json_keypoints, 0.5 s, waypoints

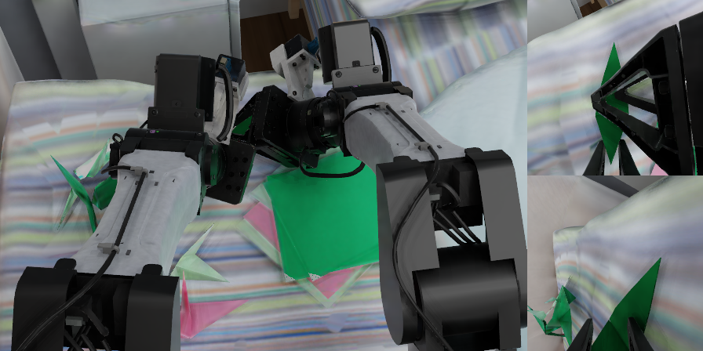R 547 -65 25, 41 68 -61, -11 -62 -77, 33. L 506 -35 41, 44 -27 -85, -53 -85 0, 14. Camera 63 13 810, 47 -11 -87, -22 -98 0
{"right": {"points": [498.4, -146.8, 98.5, 550.3, -48.5, 46.2, 544.3, -81.7, 4.8]}, "left": {"points": [453.4, -2.8, 143.7, 497.4, -50.1, 41.2, 515.6, -20.9, 41.3]}}

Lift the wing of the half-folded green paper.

{"right": {"points": [493.7, -147.2, 93.9, 543.2, -48.7, 39.3, 535.2, -82.0, -1.8]}, "left": {"points": [449.6, -0.7, 141.5, 487.4, -53.3, 37.5, 513.3, -11.3, 37.4]}}
